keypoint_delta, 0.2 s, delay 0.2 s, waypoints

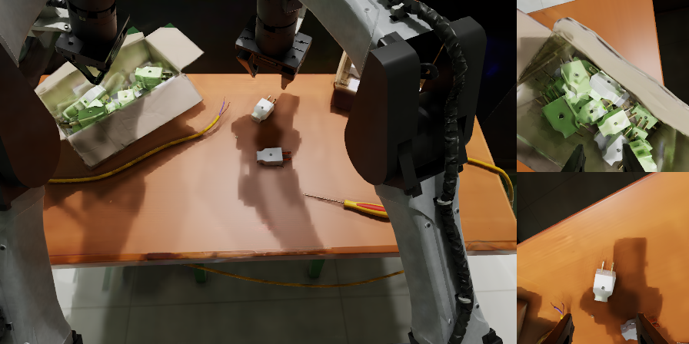R 26 476 432, -3 100 9, 91 7 -41, 54. L -244 435 405, -29 96 3, 18 2 98, 33. Camera 564, 1 89 46, 100 -1 0

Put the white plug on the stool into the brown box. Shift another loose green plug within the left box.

R500504496498501496507499494 L490492493496500493496498502
